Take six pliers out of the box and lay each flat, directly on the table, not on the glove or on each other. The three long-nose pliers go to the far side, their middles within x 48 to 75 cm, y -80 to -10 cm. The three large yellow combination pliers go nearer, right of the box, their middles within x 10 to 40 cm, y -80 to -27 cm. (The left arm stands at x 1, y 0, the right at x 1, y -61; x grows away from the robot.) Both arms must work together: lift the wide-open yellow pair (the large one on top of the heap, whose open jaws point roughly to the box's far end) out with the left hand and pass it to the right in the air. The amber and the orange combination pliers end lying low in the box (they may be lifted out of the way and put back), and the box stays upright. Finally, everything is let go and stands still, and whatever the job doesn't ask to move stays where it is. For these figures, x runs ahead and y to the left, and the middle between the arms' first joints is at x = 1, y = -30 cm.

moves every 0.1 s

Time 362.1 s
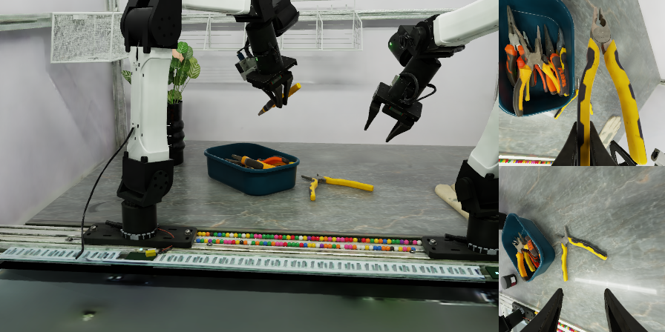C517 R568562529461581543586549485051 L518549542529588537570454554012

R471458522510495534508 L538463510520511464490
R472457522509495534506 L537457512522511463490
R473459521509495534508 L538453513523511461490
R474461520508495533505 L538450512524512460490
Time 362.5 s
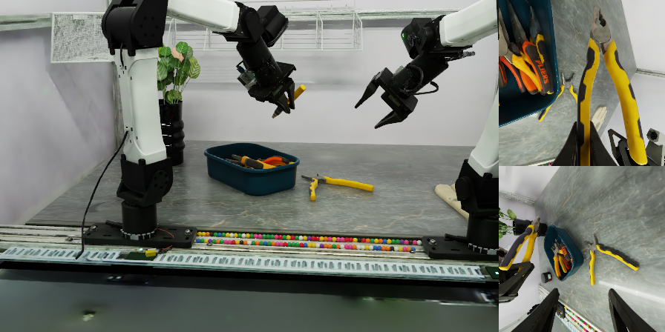C517 R563553536440564549568573488060 L523552542548577542561436546012

R475463519507495533508 L538447512524512460490
R476466518507495533506 L538442511525513460490
R477466517506495533508 L538438510526513459490
R478464517507495533506 L536434509527513458490
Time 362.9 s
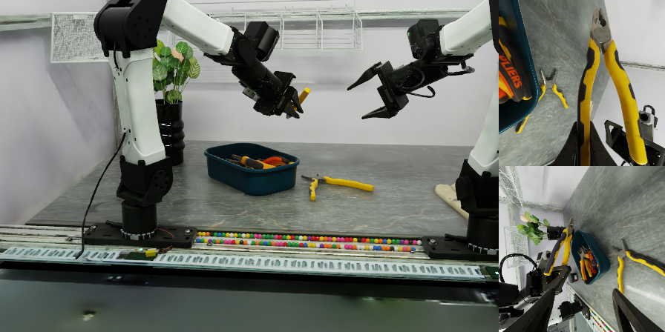C517 R558547542426543551544589489070 L529555543565560546548420537012

R483468512507495524508 L530432507525511464490
R488473506507495516506 L524430505522509470490
R489473505507496516500 L523429505522509471490
R489475506507496518500 L522435503522510470490
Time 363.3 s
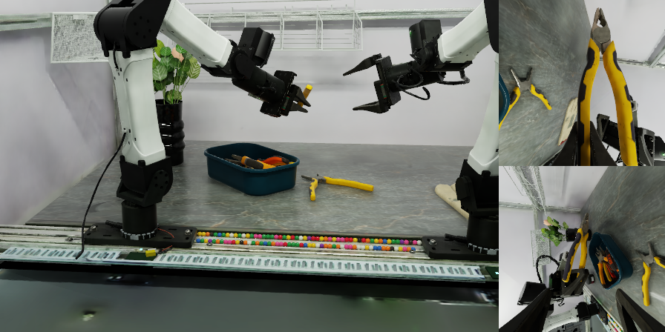C517 R555541545420528552528596492077 L533551545575544549534411529012

R489477507506496518500 L521442500522511471490
R491481505506496514500 L518447499519510475490
R491478504507496513505 L517448500519510477490
R492479502507496512505 L516447499519510477490
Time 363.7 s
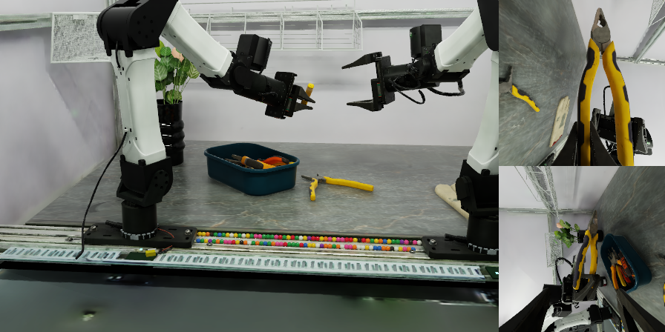C517 R554538549417516553515599493080 L536549546581533549524406523012

R492481502506496511500 L515448498519510477490
R492483501505496511500 L514450497519510478490
R491483500506496511500 L513450496519510478490
R491484499506496510500 L512449495519509478490
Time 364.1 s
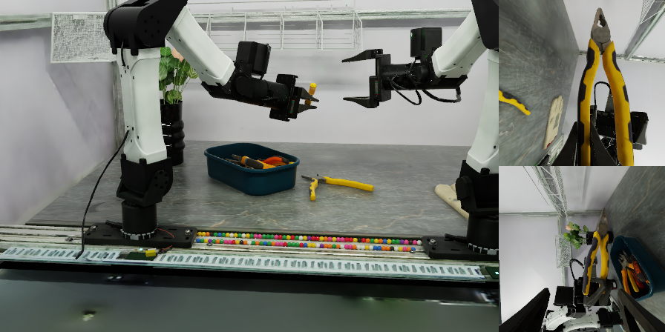C517 R553535551416508554505600494081 L538549546584524549517403519012

R492486498506495508500 L510449495519509480490
R494488496505496505500 L508449494518508483490
R494490494505496503500 L507450493517508484490
R494493493505496502500 L506452493516508486490
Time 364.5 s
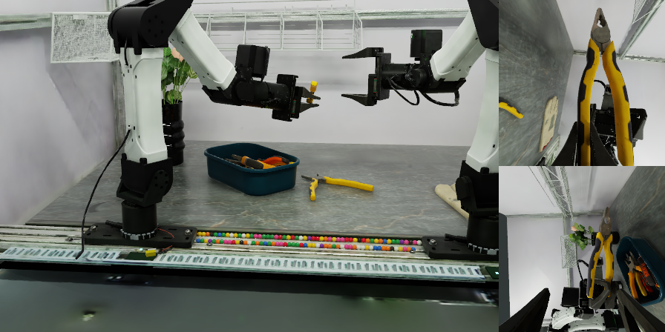C517 R553533552416503555500600495081 L539548547585519549512402517012

R495494493504496501500 L506454492515508487490
R495495493504496501500 L505458493514507488490
R495496494503496500500 L504461494513506489490
R496497495503497500500 L502464496512504490490
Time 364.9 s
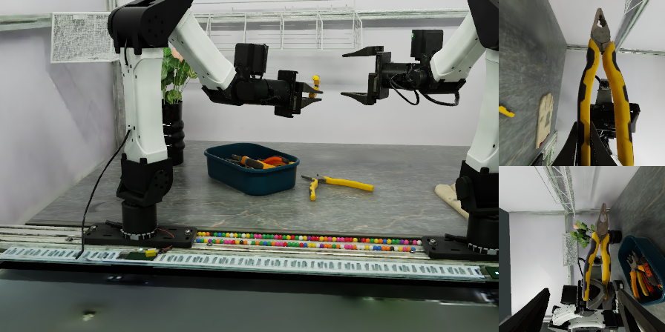C517 R553532551415501553500600498081 L540544546588513545508401512012

R497498497 L501469498511502492490
R498499498 L500474499509501493490
L500480500507500495490
L499485501505499496490
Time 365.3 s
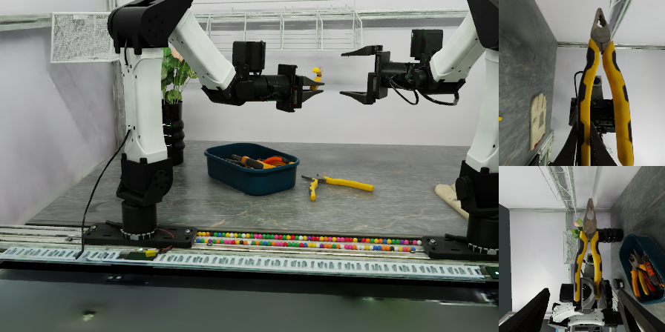C517 R552531550414500551499600499081 L541539545590505544503400506012

L499490501503499498490
L499494501
L499497501
hold
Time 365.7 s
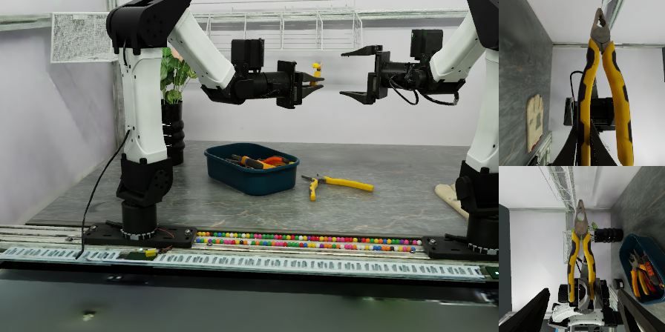C517 R552531550414500551500600499081 L541537545590502544501400503012

hold
L500501502
hold
R489500504
R479499507
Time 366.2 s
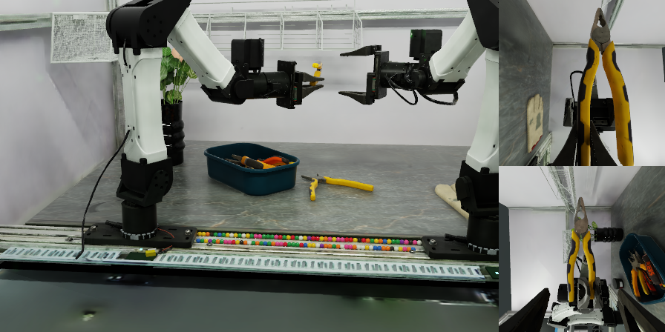C517 R550532550414500550500600499081 L541537545590502544501400503012

R472498510
R474495516
R485491517501505500500
R489492518501505500500
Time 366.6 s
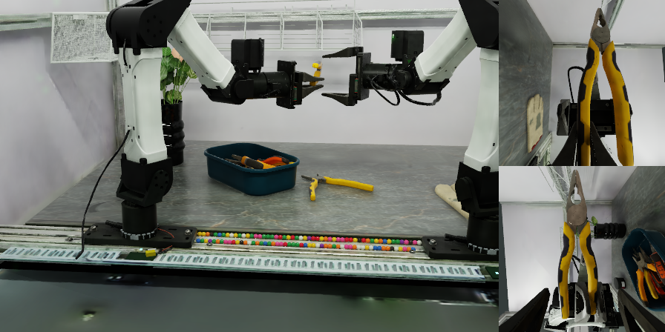C517 R541532551413501548500600499081 L541537545590502544501400503012

R491494517500505500500
R491495517500504500500
R491496515500503500500
R493496514
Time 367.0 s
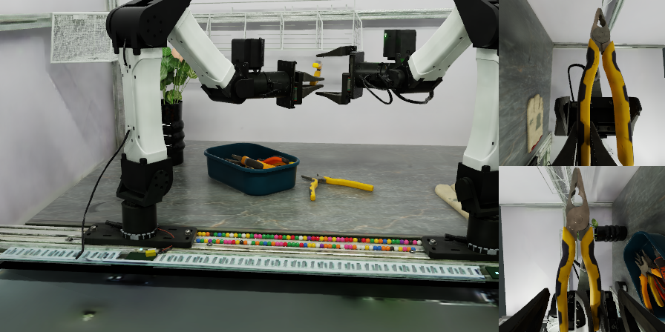C517 R538532553413501550501600498081 L541537545590503544501400504012

R493495514
R493495513
R494494512
R495494511
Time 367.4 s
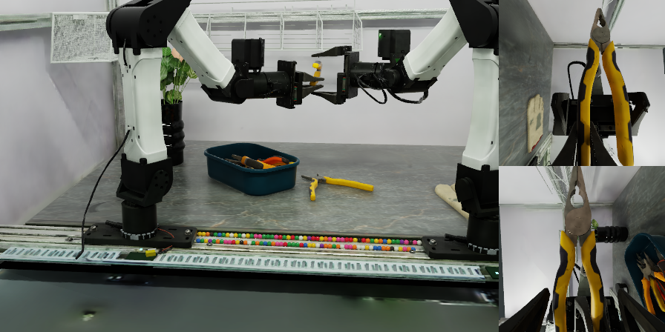C517 R535532555413501550501600498081 L541537545590503544501400504012

R496495511
R497495510
R499496509
R500495508
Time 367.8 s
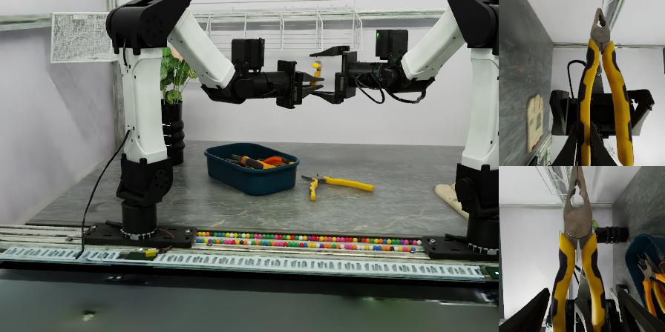C517 R535532556414501550501600499081 L541537545590503544501400504012

R500495508
R500495508500502500460
R500495508500502500460
R500496506500502500460
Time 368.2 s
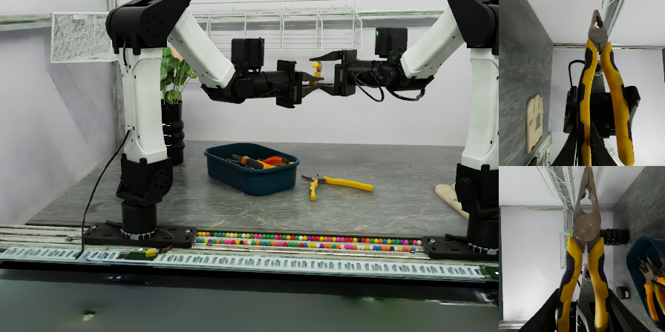C517 R535531557414501551501600499052 L541536546590503544501400504012

R499499503499500500460
R500500502499500500460 L501502498
R500500502499501500460 L501502498
L501502498
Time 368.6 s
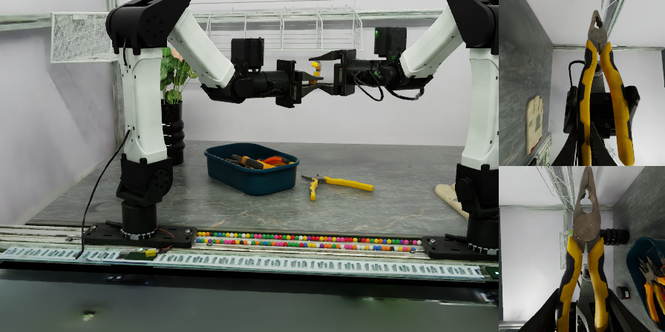C517 R534531557414501551501600499052 L540536546589503545501400504012

L501502498
L500502498
L500502499
hold
L500502499
L500502499
L500502499
L500502499
L500502499
L500502499
L501502498
L501502498
L500501498500501500519
L500502499500501500519
L500502499500501500516
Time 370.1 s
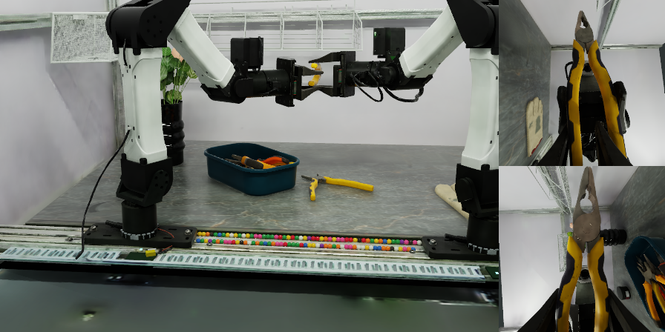C517 R534532558415504553501600494052 L540535546589501545501400500030

R500494499504499501490 L500506499497500501500
R500494499505498500490 L500506499496500500500
R500494498505498500490 L500506499496500500500
R499494498505498500490 L498505498496500500500
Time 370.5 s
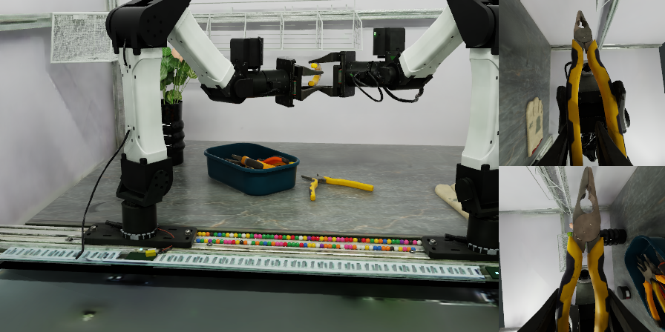C517 R534533558415504552501600494052 L540535546589501545501400500030

R498494497505498500490 L496505497496500501500
R500494497505498500490 L486505493497500501500
R503494496504499501490 L475505489497500501500
R509496492503499500490 L467506485496500502500
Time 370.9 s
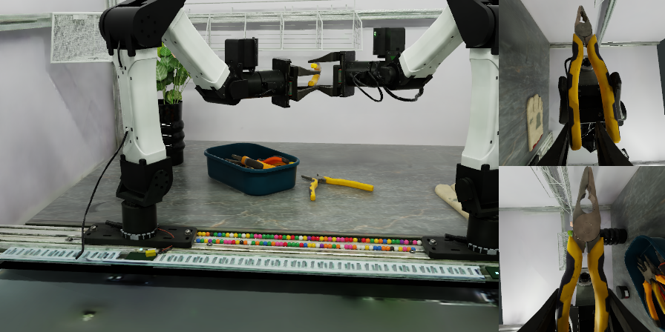C517 R534532557414503551502600496052 L537535542590500543500400499031

R515498488 L463507488495499504500
R519504482501500493490 L469510492495498508500
R521506478501500488490 L476514496494498511500
R515504472502498483490 L486532499489499518500
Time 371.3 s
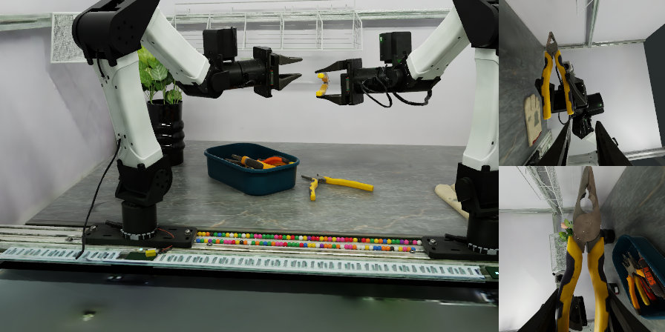C517 R539538554416512553510599493053 L527528539590496544499400493031

R510506468502497479490 L490548503485499524500
R509513467501497476490 L492550505483498527500
R509521468498498473490 L491543504485498527500
R509524469498499472490 L489539502487498526500
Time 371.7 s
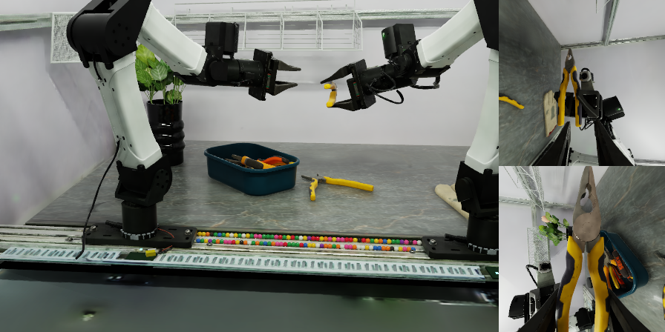C517 R542543547420529552530595493053 L526533539589511543514401498031

R508521468498498472490 L486541502487497526500
R509515470500498473490 L485543502486496527500
R510510472501498474490 L484543501486496528500
R511509473501499474490 L483541501486496528500
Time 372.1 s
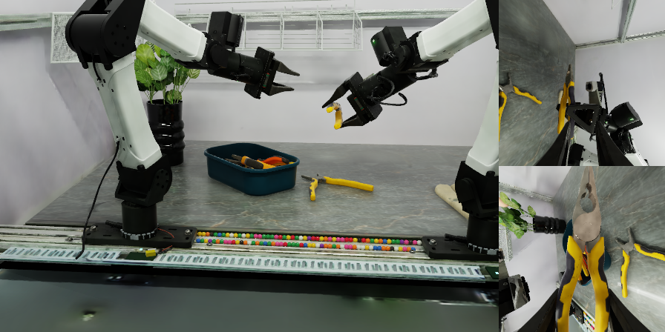C517 R545556537433557547560579490053 L524536539586529542532405500031

R511510473501499474490 L482543500486496528500
R512511474500500474490 L481546499486496529500
R513511475500501474490 L481550498485495529500
R514511476500501474490 L480550497485495530500
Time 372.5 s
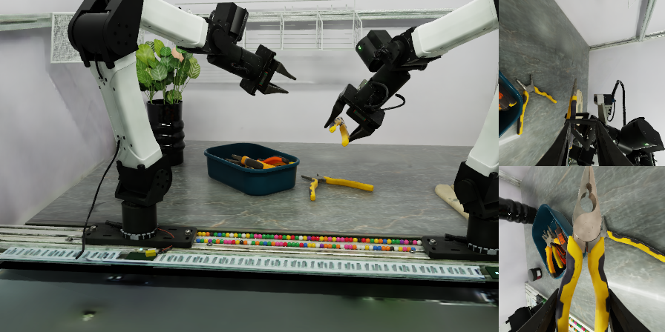C517 R547564528450575543580559490053 L522538540579544543548412503031

R515510476501502474490 L480548496485496530500
R516511476500502474490 L480545494485497529500
R517511477500503474490 L480544493486497529500
R518513479500504473490 L478544491486497529500
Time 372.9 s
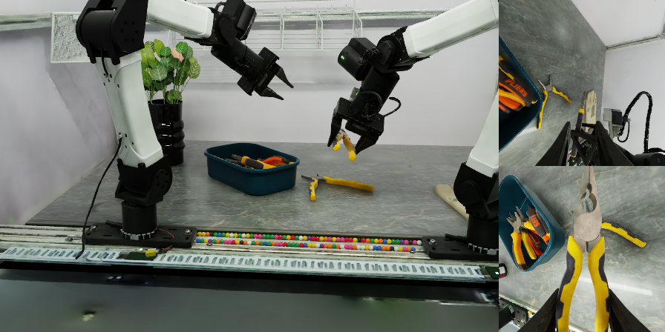C517 R549570519469586541593537494053 L520542541569558543562422507031

R519515480500505473490 L478543490486497530500
R520520479499506473490 L476542490486496530500
R523522478498507473490 L475542490486496531500
R524527479499508477490 L474542489486496531500
